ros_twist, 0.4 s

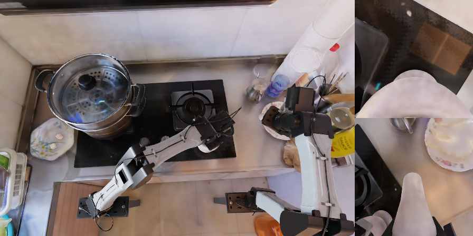R 286 -354 233, 39 -6 -92, -52 -83 -17, 34. L 266 -156 83, 15 -27 -95, -87 -50 0, 17. Camera 28 5 924, 37 -2 -93, -3 -100 0

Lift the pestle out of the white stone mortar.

right_twist: {linear: {x: 0.000, y: 0.000, z: 0.000}, angular: {x: 0.00, y: 0.00, z: 0.00}}
right_gripper: {position: 0.022}
left_twist: {linear: {x: 0.000, y: -0.001, z: -0.003}, angular: {x: 0.01, y: 0.00, z: 0.00}}
left_gripper: {position: 0.027}
